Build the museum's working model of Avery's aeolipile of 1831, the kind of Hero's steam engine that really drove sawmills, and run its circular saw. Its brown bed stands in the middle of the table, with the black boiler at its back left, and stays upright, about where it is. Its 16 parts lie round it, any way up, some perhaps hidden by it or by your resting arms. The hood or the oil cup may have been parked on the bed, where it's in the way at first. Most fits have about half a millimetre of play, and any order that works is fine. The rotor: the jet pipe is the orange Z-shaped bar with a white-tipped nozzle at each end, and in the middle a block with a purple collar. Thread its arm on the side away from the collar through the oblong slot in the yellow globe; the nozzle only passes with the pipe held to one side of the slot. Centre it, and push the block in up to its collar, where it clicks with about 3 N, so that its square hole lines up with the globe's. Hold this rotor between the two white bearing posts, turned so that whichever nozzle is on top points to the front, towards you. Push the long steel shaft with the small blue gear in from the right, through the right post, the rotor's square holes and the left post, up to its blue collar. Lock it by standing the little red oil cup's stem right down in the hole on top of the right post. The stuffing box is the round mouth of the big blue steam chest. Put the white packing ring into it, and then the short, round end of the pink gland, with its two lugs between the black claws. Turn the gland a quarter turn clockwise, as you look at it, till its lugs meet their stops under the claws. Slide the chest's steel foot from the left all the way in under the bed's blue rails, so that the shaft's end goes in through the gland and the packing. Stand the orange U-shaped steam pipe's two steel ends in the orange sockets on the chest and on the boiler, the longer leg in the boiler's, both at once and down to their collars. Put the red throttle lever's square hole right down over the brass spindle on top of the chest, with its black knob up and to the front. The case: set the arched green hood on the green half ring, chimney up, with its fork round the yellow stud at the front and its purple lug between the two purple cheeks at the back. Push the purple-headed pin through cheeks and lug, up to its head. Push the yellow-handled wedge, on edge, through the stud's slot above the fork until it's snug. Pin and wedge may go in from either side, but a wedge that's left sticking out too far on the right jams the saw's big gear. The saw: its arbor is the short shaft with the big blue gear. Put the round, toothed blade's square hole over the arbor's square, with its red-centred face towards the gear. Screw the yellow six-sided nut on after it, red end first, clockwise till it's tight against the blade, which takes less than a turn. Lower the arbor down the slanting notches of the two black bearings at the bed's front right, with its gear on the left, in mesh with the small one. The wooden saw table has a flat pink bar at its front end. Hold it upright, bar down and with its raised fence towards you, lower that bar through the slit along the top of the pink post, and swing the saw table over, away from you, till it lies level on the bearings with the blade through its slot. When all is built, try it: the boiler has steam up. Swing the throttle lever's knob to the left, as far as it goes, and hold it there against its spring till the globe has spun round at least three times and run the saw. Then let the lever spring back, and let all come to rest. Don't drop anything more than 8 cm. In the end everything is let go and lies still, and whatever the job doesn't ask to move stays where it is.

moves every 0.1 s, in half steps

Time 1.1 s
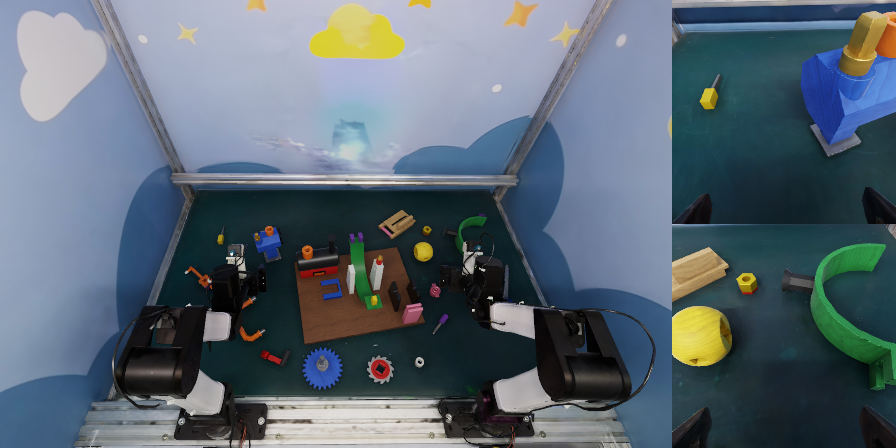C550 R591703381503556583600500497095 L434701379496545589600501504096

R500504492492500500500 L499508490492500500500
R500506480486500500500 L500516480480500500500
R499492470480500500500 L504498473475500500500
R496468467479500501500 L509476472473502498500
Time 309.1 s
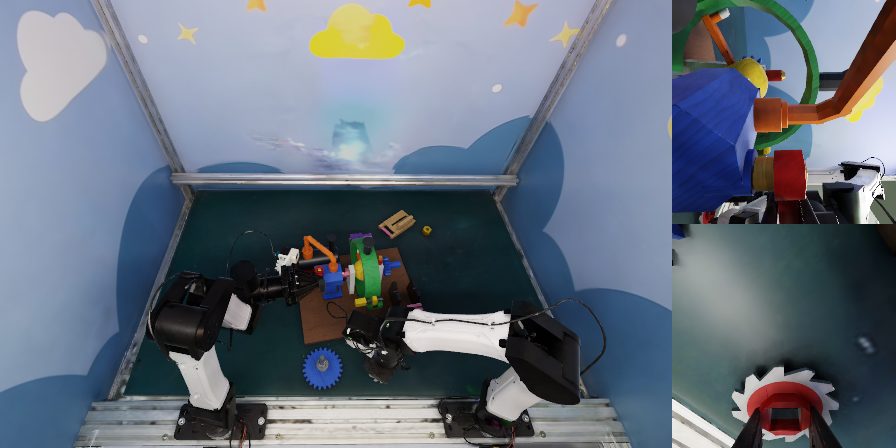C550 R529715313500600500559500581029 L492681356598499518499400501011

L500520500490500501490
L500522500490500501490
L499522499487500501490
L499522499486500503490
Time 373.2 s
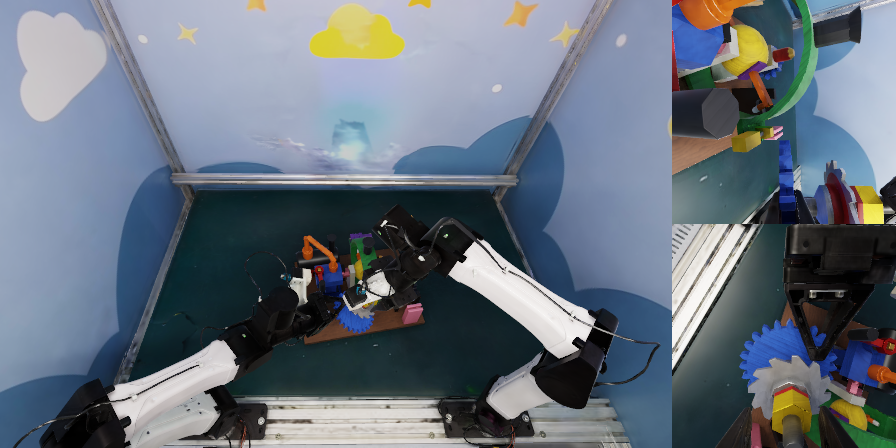C550 R517659331454589496452479585043 L505673337580533550538408500008

R508500517507508484500 L501496501
R507498516504506490500 L501496501
R506498514503506494500 L501496501
R503498514503504497500
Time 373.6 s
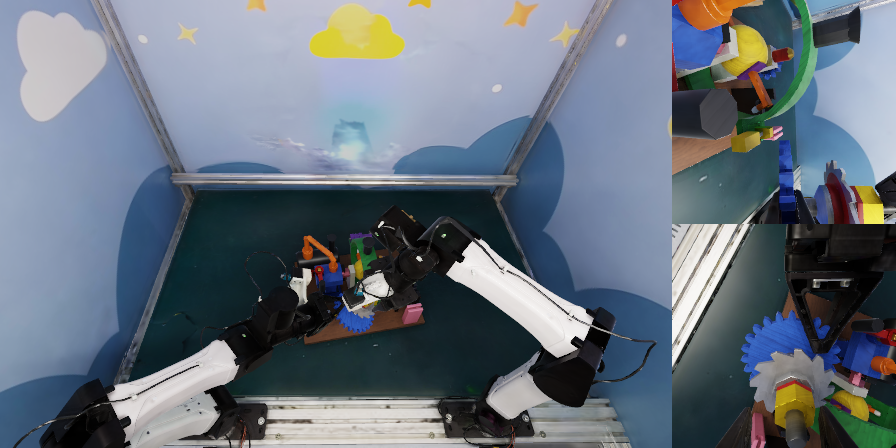C550 R518660331458591498453480586043 L505673337580533550538407500008

R500496514
R499496513
R500498511
R503500506
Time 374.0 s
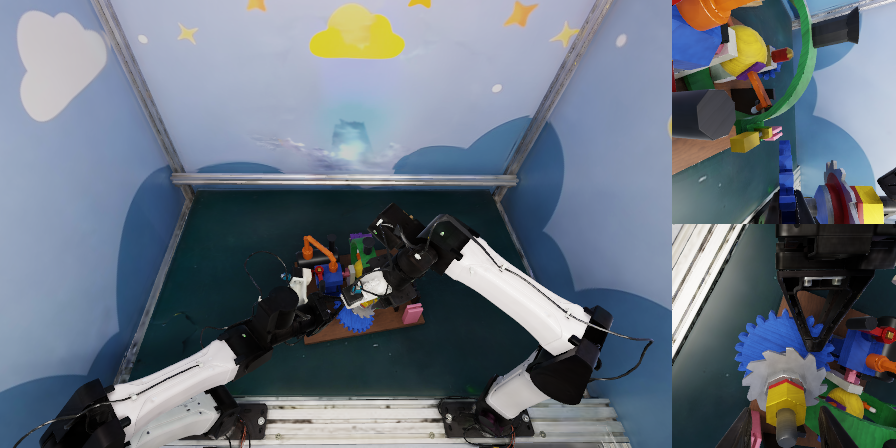C550 R517659333459591499453479586043 L505673337580533551538407500008

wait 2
R500500500501496499500 L503500497499506499493
R501500499504490499500 L503500494496510499493
R501498499508480500500 L504502493494516500493
R501498499514470500500 L504502493493520501492
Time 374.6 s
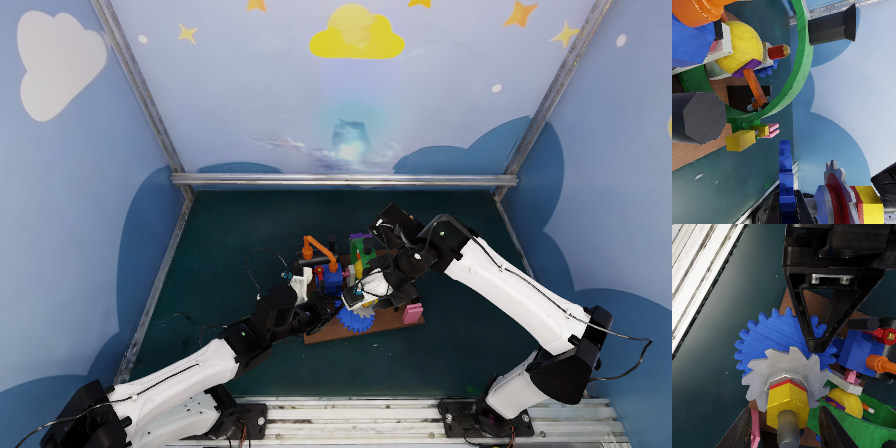C550 R517659332459591499450479584043 L505672338582532548536407500008

R500498497520458500500 L506506494491524503493
R500496497523450500500 L504510496490528504492
R500496497524446502500 L503512494490528504493
R501494496525444500500 L503514492491526506493
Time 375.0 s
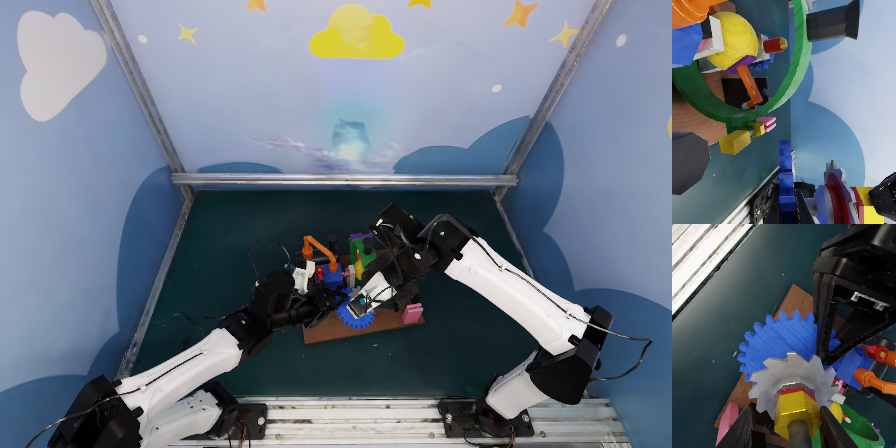C550 R518659332460592499434471569043 L506671339586533539536407501008

R500494494525442500500 L503512489493522504492
R501492493525440500500 L501512487493518504492
R501494496525442500500 L501512487496514504492
R501496496524444499500 L499514487496510504492
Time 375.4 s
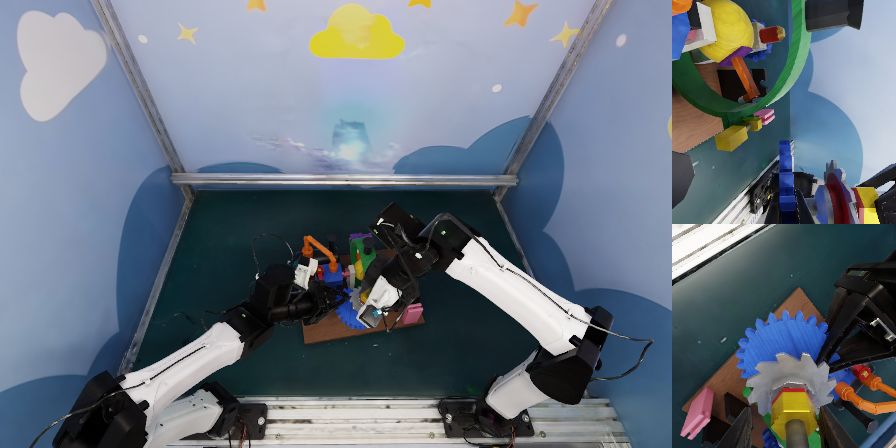C550 R518659332460592500419465547043 L506671339588534533536407501008

R499502496521452499500 L499514490497508506493
R494506497520460500500 L497514491497506506492
R493512496514470500500 L497512494497504503492
R492518494508478500500 L499508496
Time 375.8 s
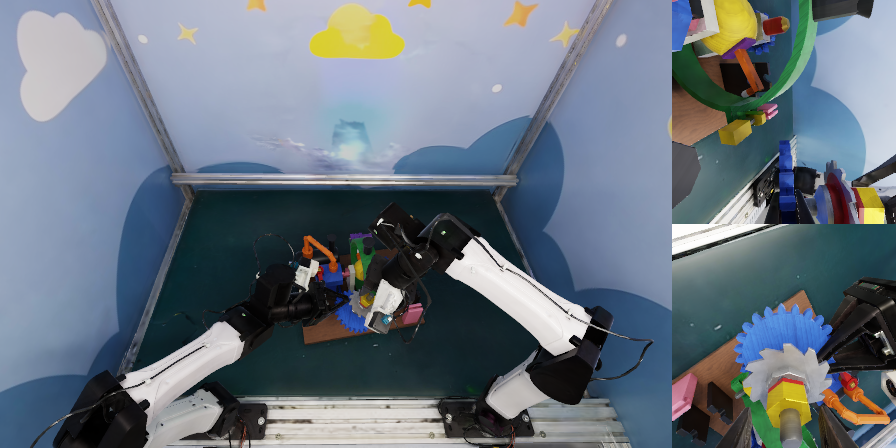C550 R518659332460592500413462531043 L506672338589535530537407500008

R492520494506484500500 L499506499
R492518494504488499500 L499506499
R492512494503490500500 L499506499
R494510494503492500500 L499504499
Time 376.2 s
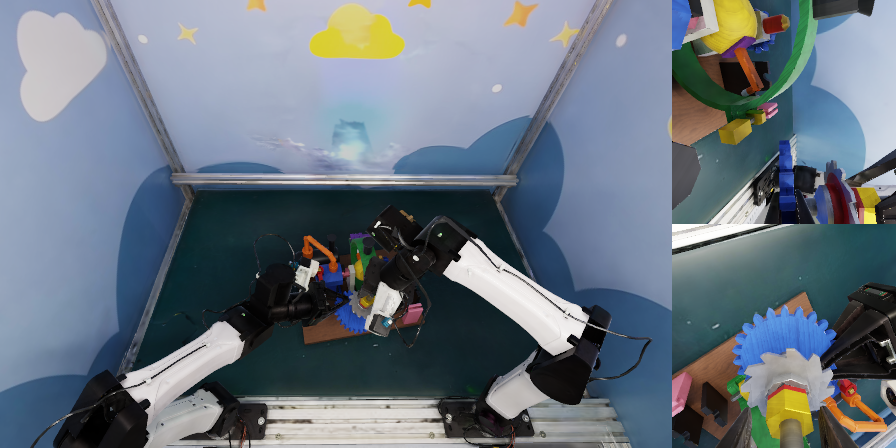C550 R517660332460592500412462527043 L506672338589535529537407500008

R497510494501494499500 L499504499
R497510494 L499504499
R497510494 L499504499
R497508494 L499504499
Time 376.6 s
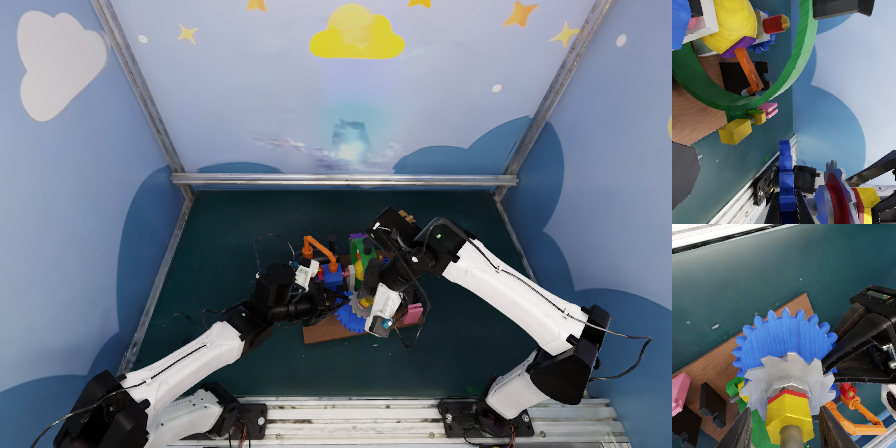C550 R517661332461592499411462526043 L506672338589535529537407500008

R499506496 L499504499
L499504499
L500504500
hold
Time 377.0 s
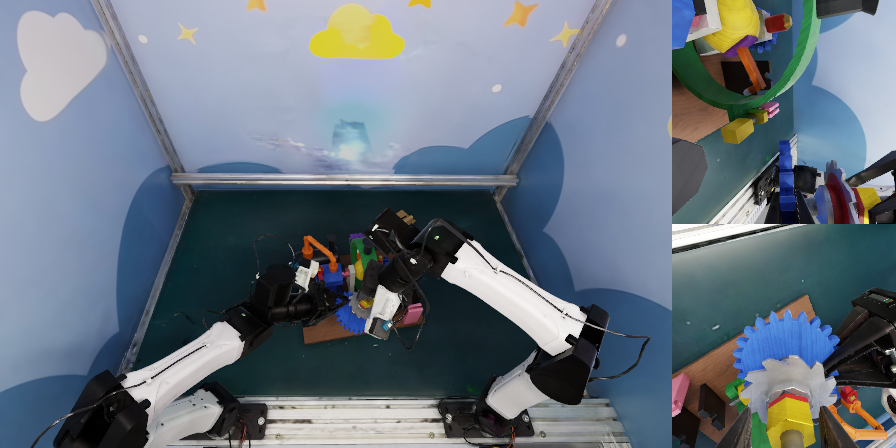C550 R517662331461592499411462524043 L506672338589536529537407501008

hold
hold
R499496499503494500500
R496494499504490499500
R496494499503490500469
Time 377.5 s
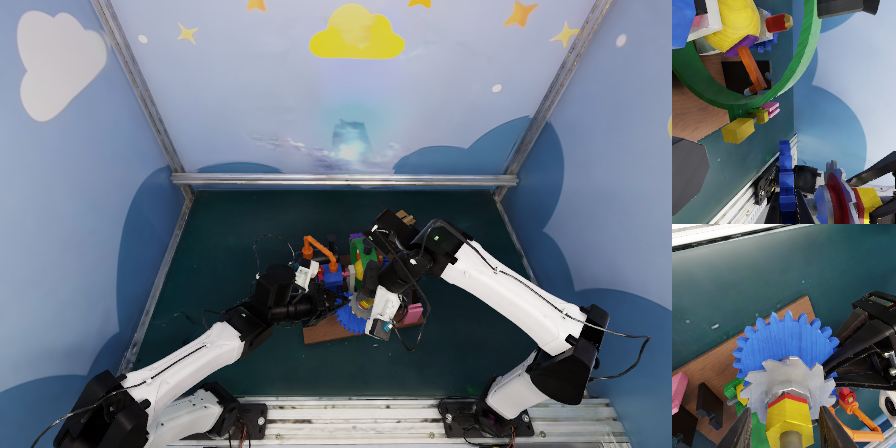C550 R517662331461592499410462522036 L506673338589536529537407501008

R496494501503494500469
R497494503501498501483
R500496503500500500487
R500496503500500500487
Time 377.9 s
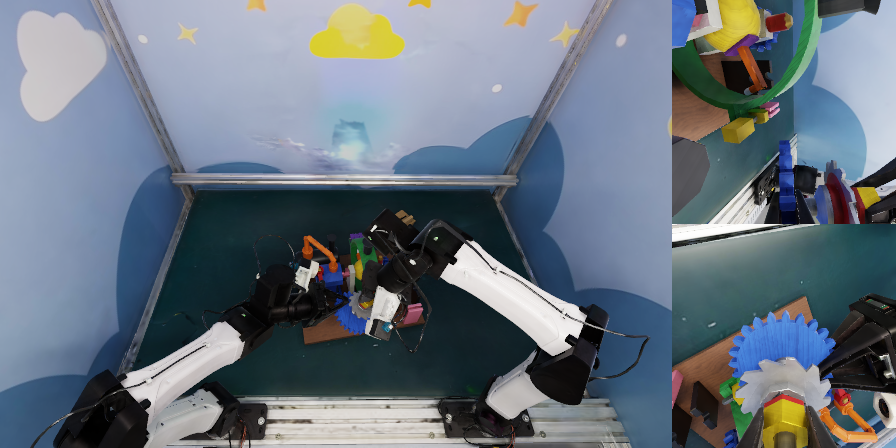C550 R516662331461592500410461519025 L506673338589536529537407501008

R500496503500500500487
R501496501
hold
hold
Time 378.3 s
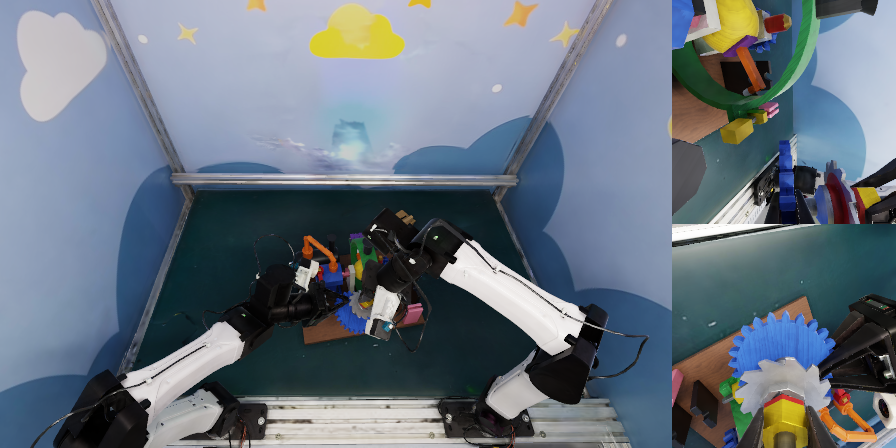C550 R516661331461592500410462519025 L506672338589535529537407501008

hold
R500498500497506500490 L497500506501494501492
R500498500494514500490 L494500511504488501493
R500500500487528499490 L491498514507478501493
R499500499480542500490 L486498517508470503492
R497500497473556501490 L480494517511462503492
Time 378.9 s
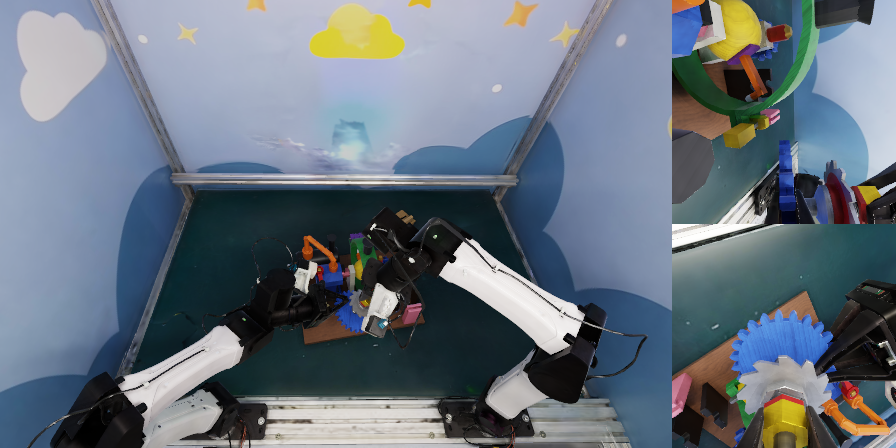C550 R516662332462593501412464531025 L506673338586535536538407500008

R497498497470566501490 L477492517513458501493
R497498497467572501490 L477492517514456500492
R499498496466576503490 L476490515514454497493
R499500496465578501490 L476490515514454497493
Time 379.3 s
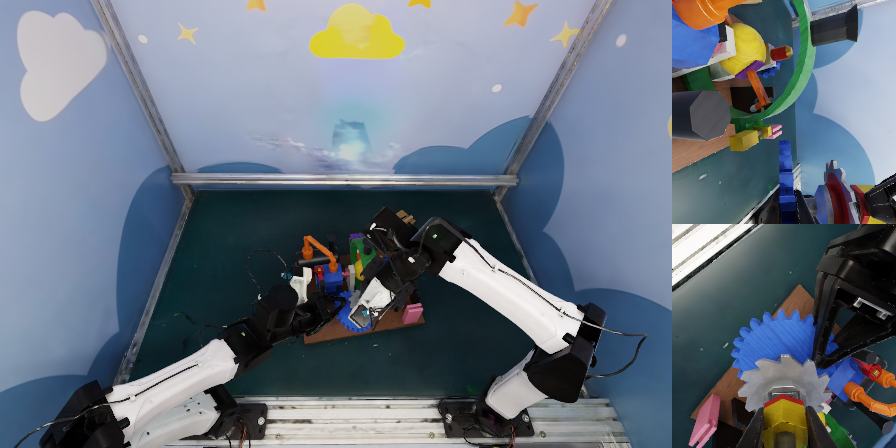C550 R516661332462593500427470561025 L505672337579533551538408500008

R497500497465578501490 L473488515514454497492
R497500497465578501490 L473486515514456497493
R499500499465580501490 L472484514514456497493
R500500497466580500490 L474484511513458496492
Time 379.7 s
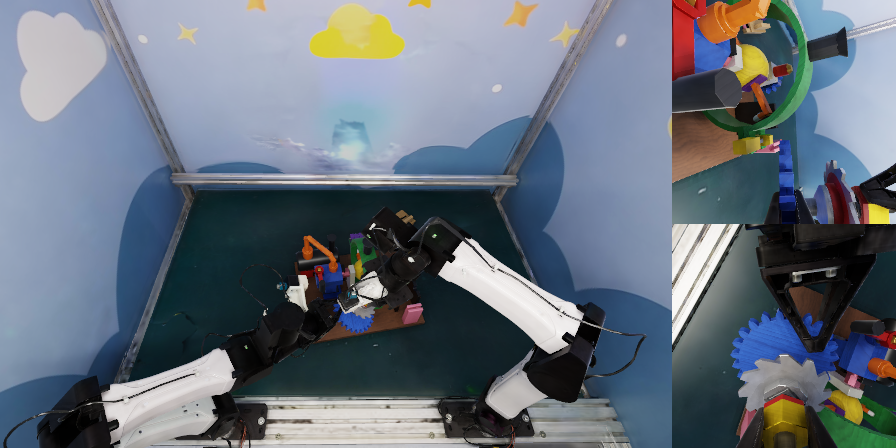C550 R516661332462593500453481586025 L504672336571530564539408500008

R500500497466580500490 L476484507514458494492
R500500500466582500490 L480486506513460496492
R501502501466582500490 L484488501513462496492
R501502501467580498490 L489490500511466494492
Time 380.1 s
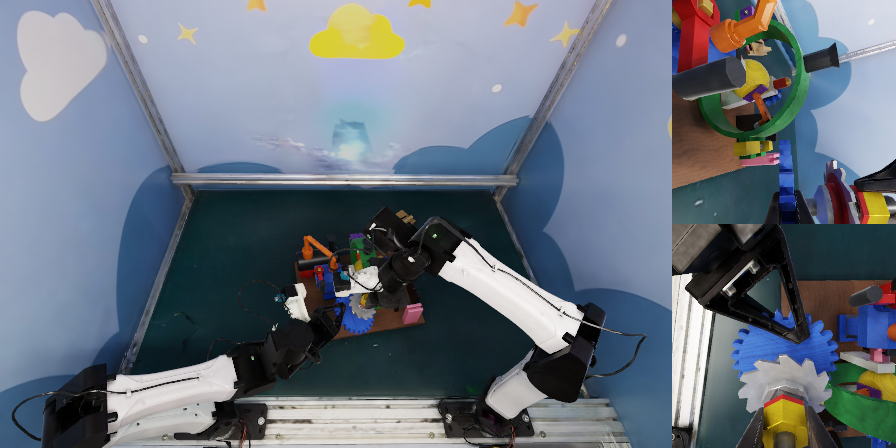C550 R516661332462593499487496599025 L504672334561526575539408500008

R501502504469580500490 L490492496510470496492
R499502504469580500490 L489492497510472496493
R499502507469580500490 L492494497510474499492
R499502507469580500490 L492494500507478499492
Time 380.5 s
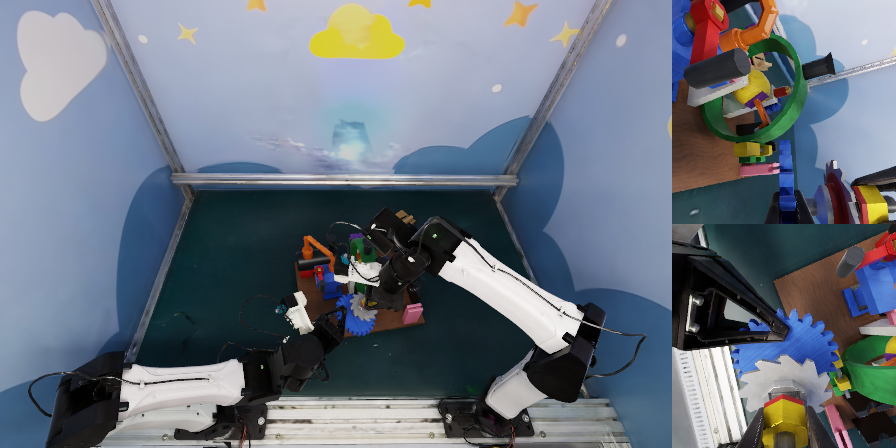C550 R517662331463593498522511597025 L505672332553522582538408500008

R499502507469582500490 L492494500507482499492
R497502508470580501490 L491492503506488500492
R497502508470580501490 L490492504504490499492
R497502508470580501490 L490492504504492501493
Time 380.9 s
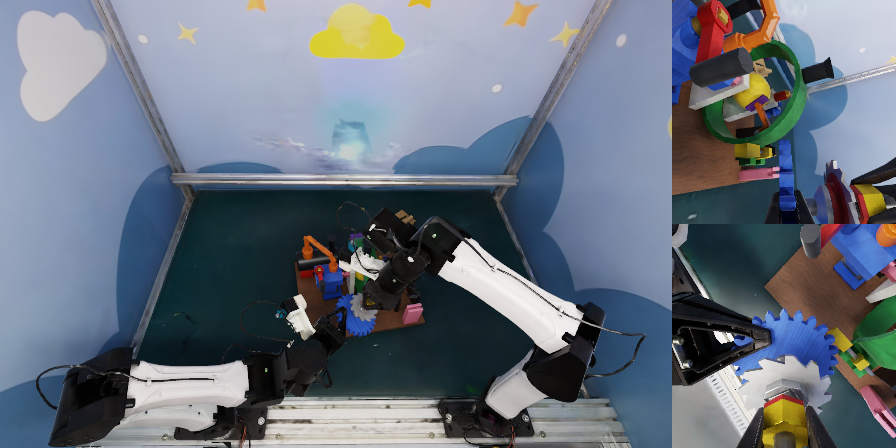C550 R517662332463593498555524580025 L505672332550521584537407501008

R499504507469582500490 L491492503504494501493
R500504506469582500490 L493494504503494500493
R500504506469580500490 L494494503
R501506504467580498490 L496496504
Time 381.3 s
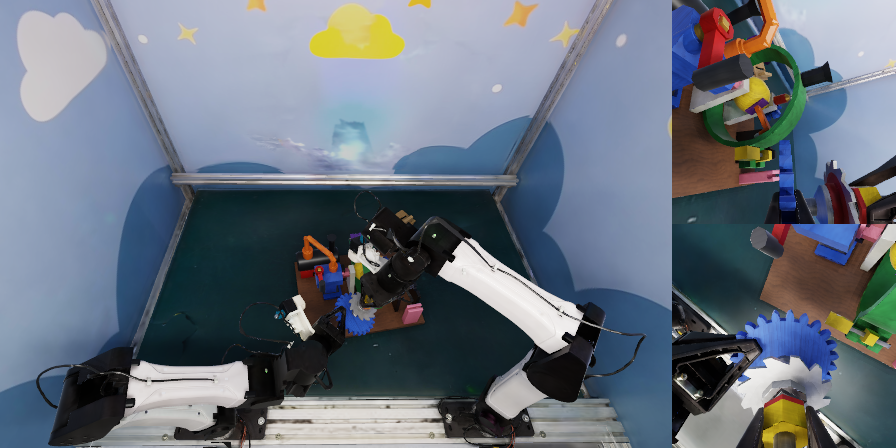C550 R516662332462592498579533552026 L504672332549520585537407500008

R503506503467580498490 L497496503
R503506503467580498490
R503506503467580498490
R503508503467580498490
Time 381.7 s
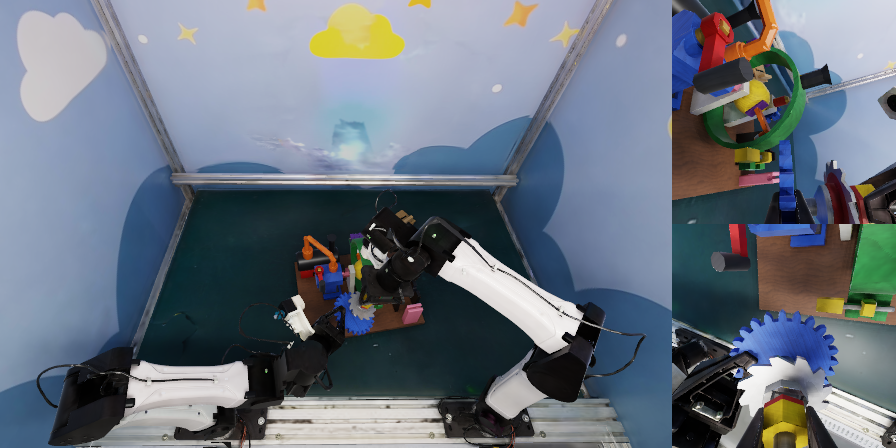C550 R516662332462592499591538516026 L504672332548520586538407500008

R504508501467580498490
R504508501466580497490
R504508501465580498490
R504508501465580498490
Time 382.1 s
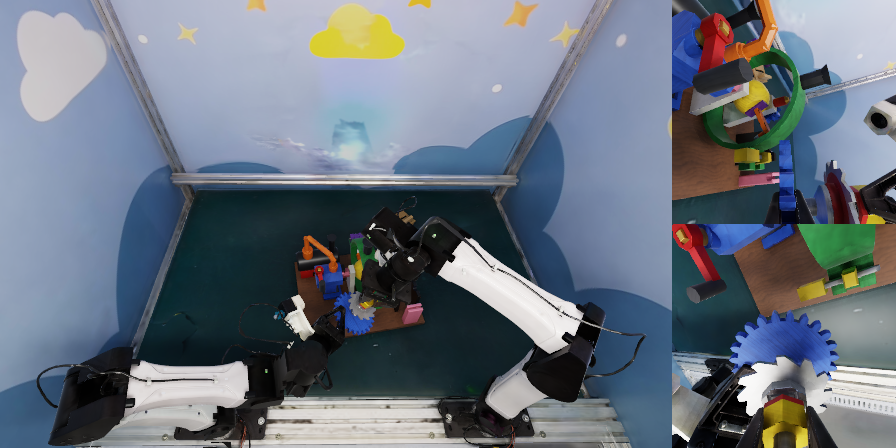C550 R516662332461592499590537477026 L504671332548519586537407500008

R504508501466580500490
R504508501467580498490
R503510500467580498490
R504510499466580497490
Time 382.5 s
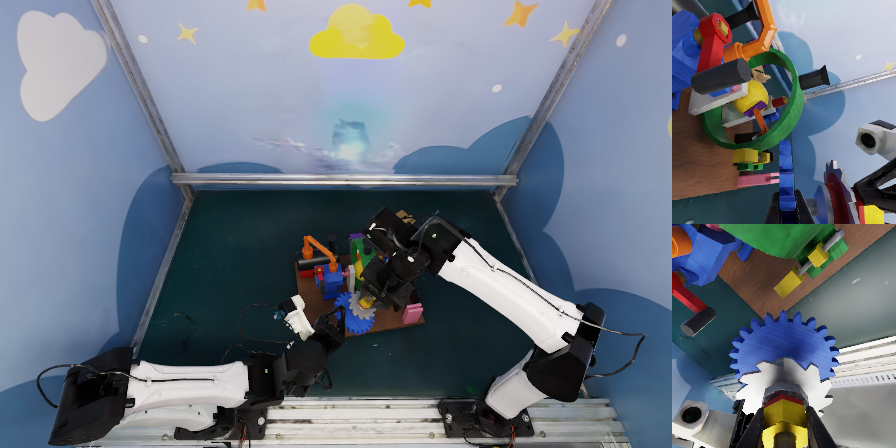C550 R516662332461592498575531442026 L504671332548519586537407500008

R504510499466580497490
R504508499469572497490
R504508499472566500490
R503508500477554500490
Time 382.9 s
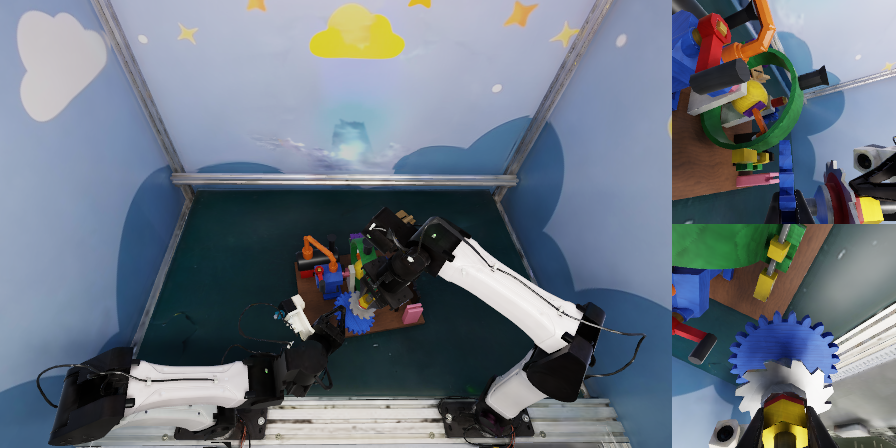C550 R516662332461592498553521418026 L504671332548519586537407500008

R503508500483542500490
R503506500489530500490
R503506500494520500490
R503504500497514500490
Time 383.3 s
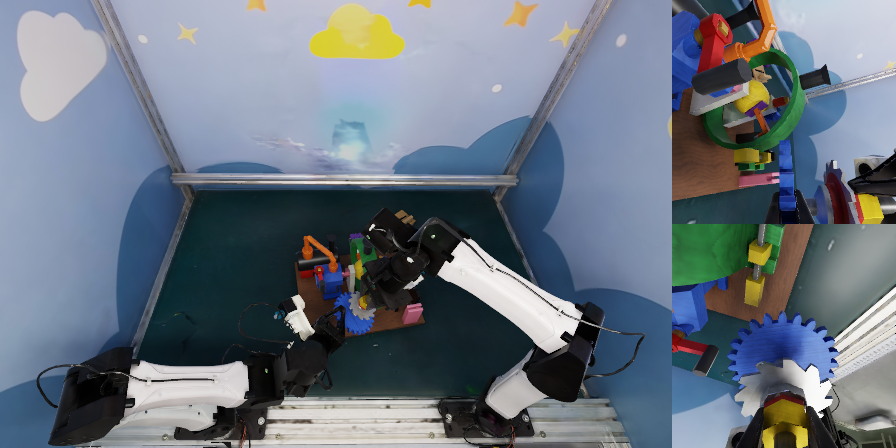C550 R516662332461592498543516411026 L504671332548520586538407500008

R503504500497510500490
R503504500499508501490
R503502500500506500490
hold
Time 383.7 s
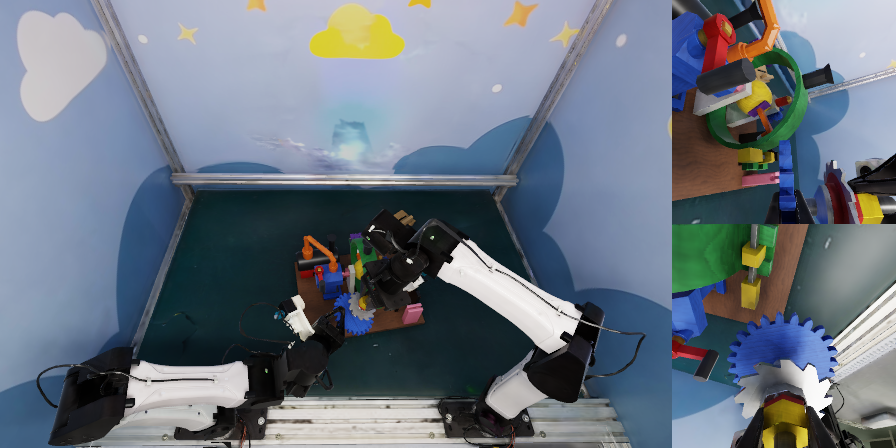C550 R516663332461592498539514409026 L504672332547520586539408500008

L503494500
R503496500 L503494500
L503496500
L503496500
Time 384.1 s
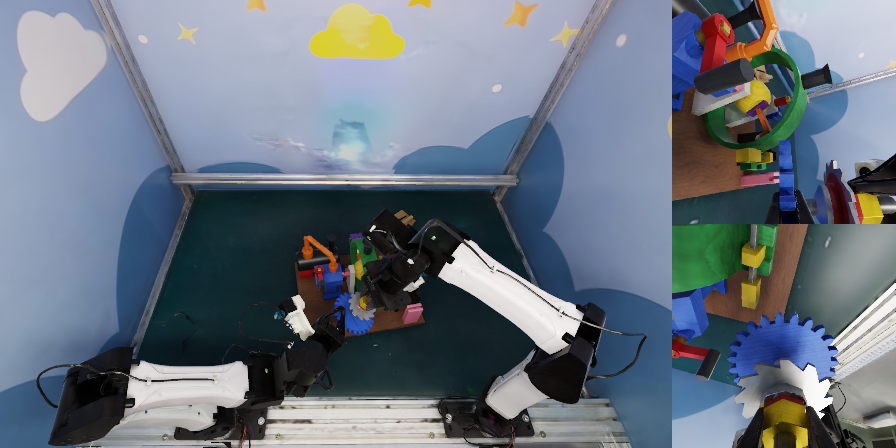C550 R516663332461592498539515409026 L504672332548520586538408500008

hold
hold
R501500501500498500515
R501500501500500500515
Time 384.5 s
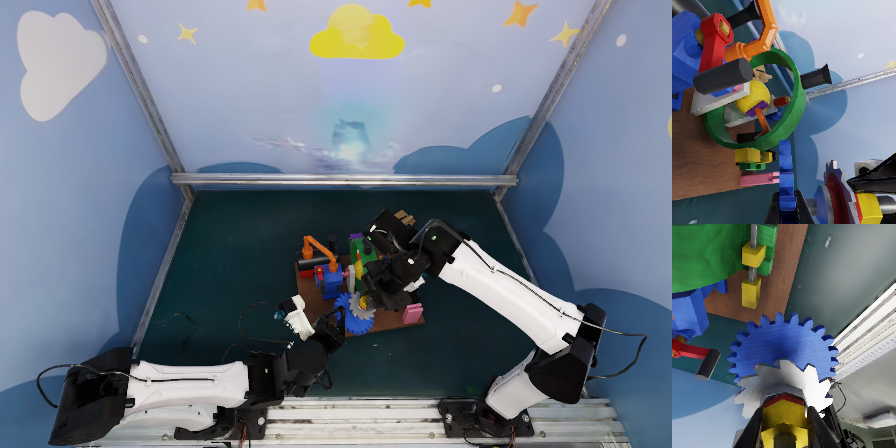C550 R517663332461592498539515409033 L504671332548520586538407500008

R500500500503494500512
R500500500504490499500
R500500500508480500500 L499504499
R500500500511470500500 L499504499
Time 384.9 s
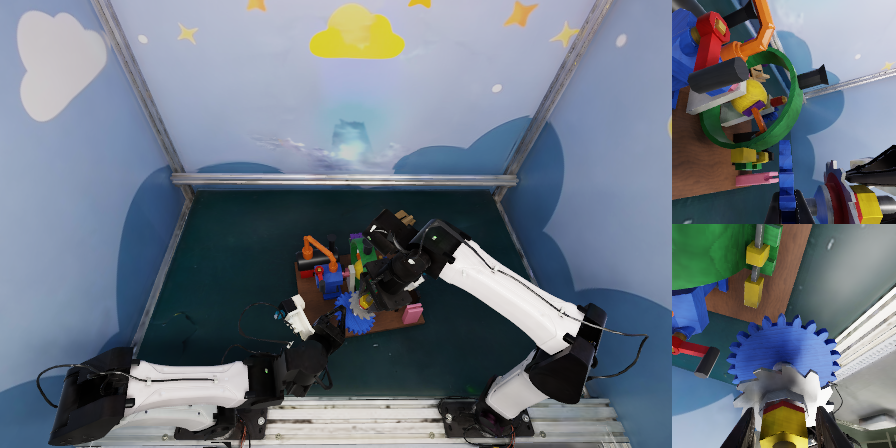C550 R517663332461592499543517411039 L504671332548519586536407500008

R500500500517460500500 L499504499
R500500500520450500500 L497504500
R500500500523446500500 L499504501
R500500500525442500500 L497504500
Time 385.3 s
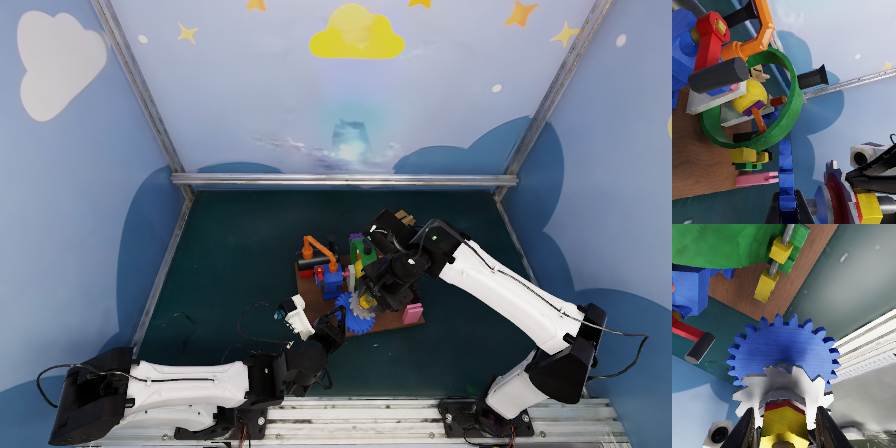C550 R517663332461592499560525424039 L504671332548519586536407500008

R499500499525442500500 L499504499
R500500500525440500500
R500500500525440500500
R500500500525440500500
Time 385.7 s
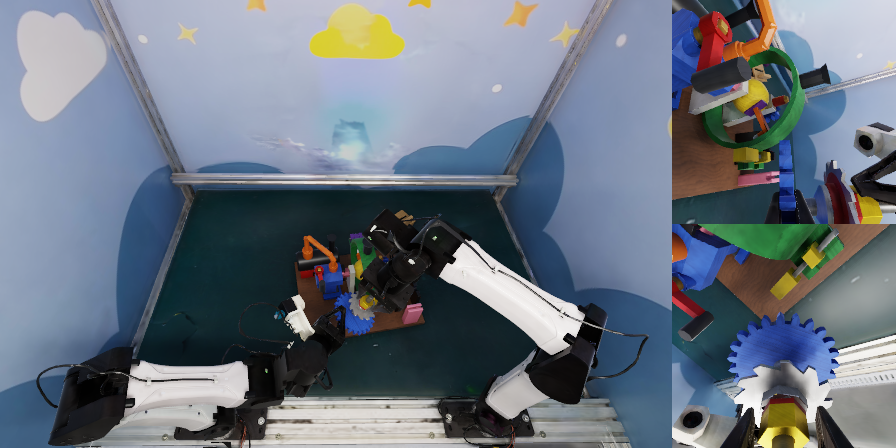C550 R517663332461592499578532446039 L504671332548520585537407500008

R500500500525440500500
R499500501525440500500
R499500501525440500500
R499500501525440500500
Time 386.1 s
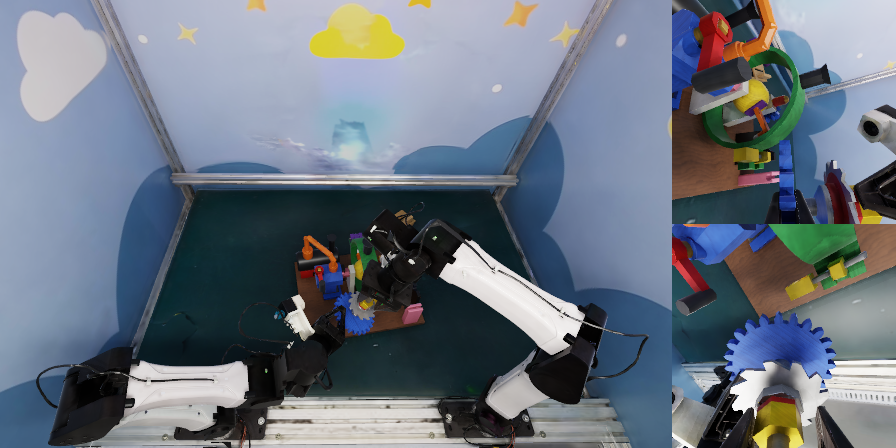C550 R517663332462592499589537473039 L504671332548520585537407500008

R499500501525440503500
R497500503525438503500
R497500503525438503500
R494498500525438503500
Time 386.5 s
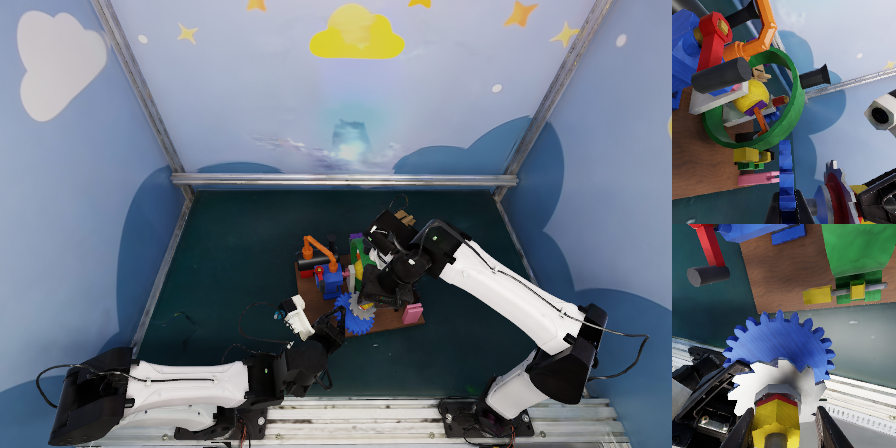C550 R517663332462592499592538503039 L504671332548520585537407500008

R494498500525440503500
R494498500525440503500
R496498501525440503500
R496498501525438503500
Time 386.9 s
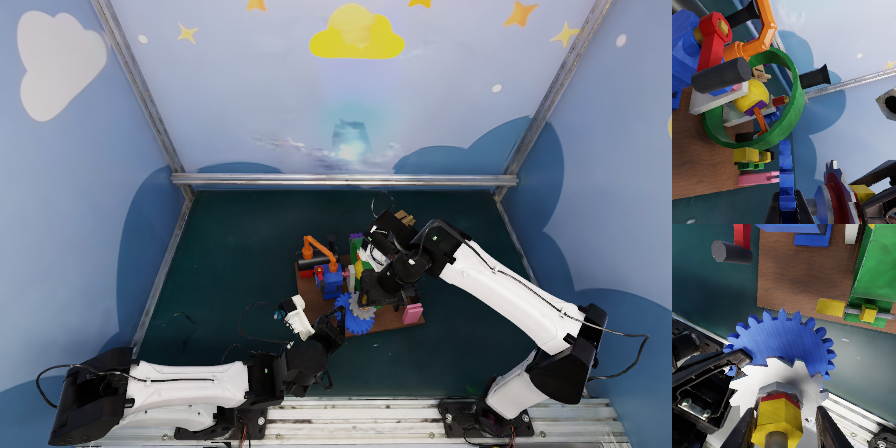C550 R517663332462592498587537532039 L504671332548520585537407500008

R496498501525438503500
R494498500525438503500
R494498500525440503500
R494498500525440503500
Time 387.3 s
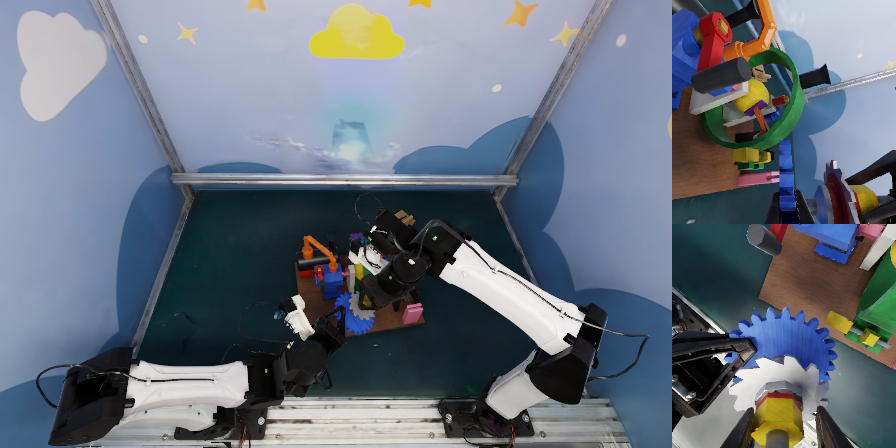C550 R517663332462592499574532559039 L504671332548520585537407500008

R496498501523444503500
R496498501520450503500
R496498501517460503500
R494498500511468503500
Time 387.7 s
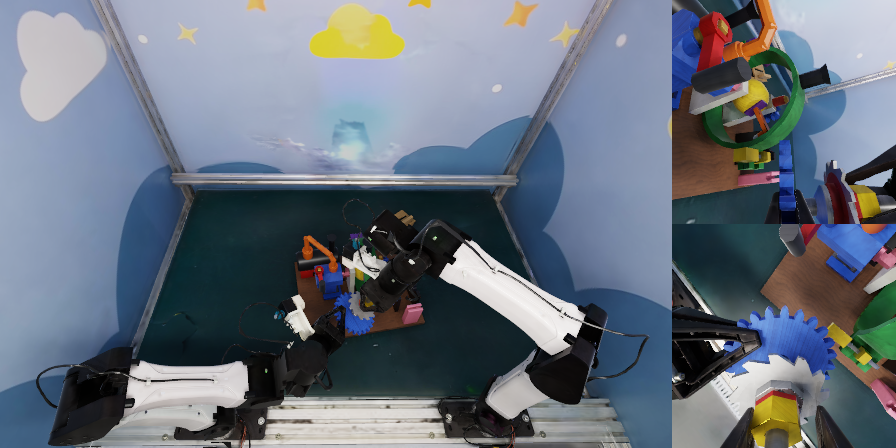C550 R517663332462593499559525577039 L504671332548520585537407500008

R494498500508480503500
R494496500506486503500
R494498500503492503500
R494496500500494503500
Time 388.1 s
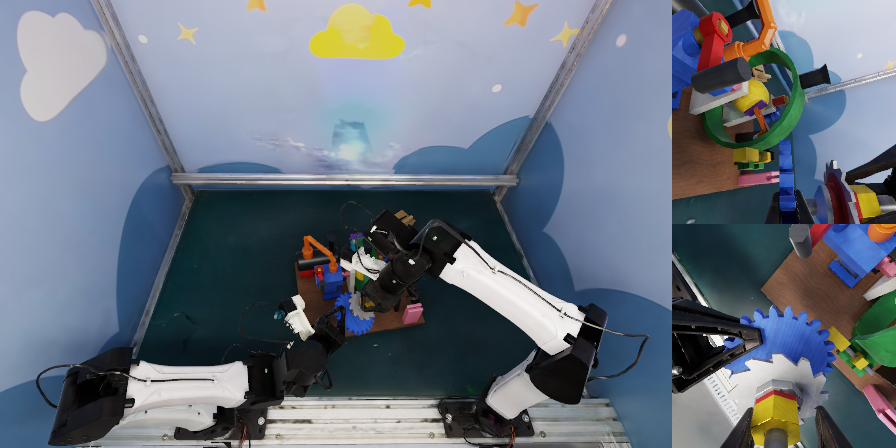C550 R517663332462593499555523580039 L504671332548520585537407500008

R494496500
R494496500
R493496499
R493496499
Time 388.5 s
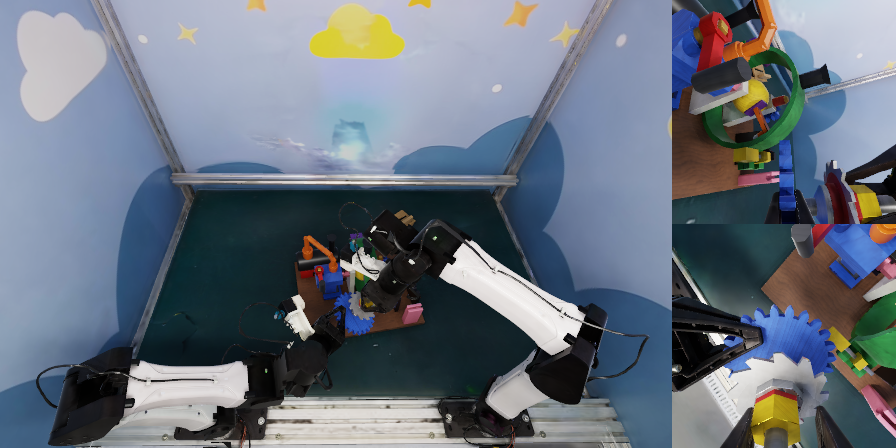C550 R517663332462593499554523581039 L504671332548520585537407500008

R494496500
R494496500
R494498500
hold
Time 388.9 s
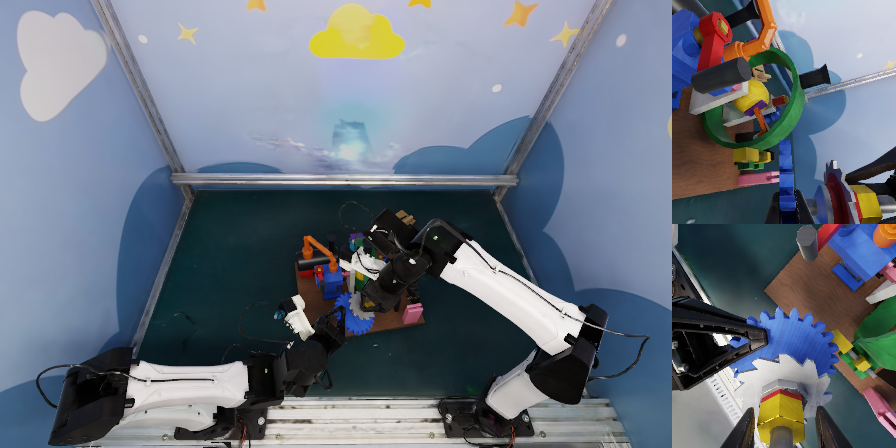C550 R516662332461592499553524582039 L504671332548520585537407500008

hold
hold
hold
hold
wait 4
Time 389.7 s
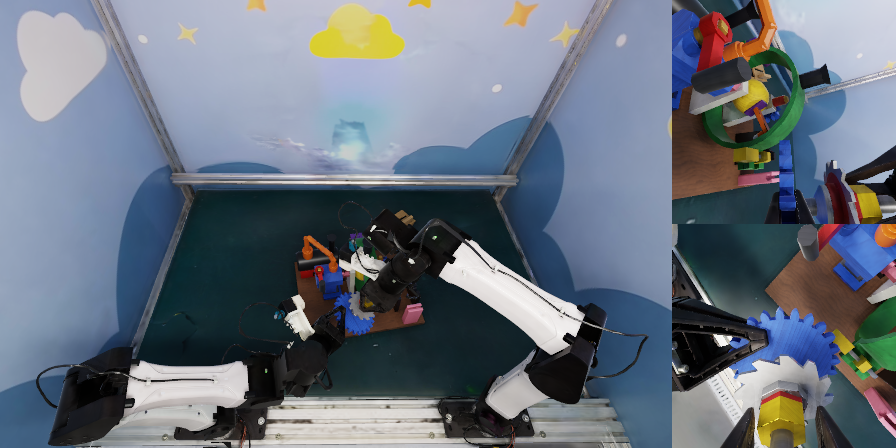C550 R516662332461592498553524582039 L504671332548520585537407500008

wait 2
R497498500503496500500
R496496499506492500500
R496496499508486500500
R497496500511484500500
R500498500510486499473
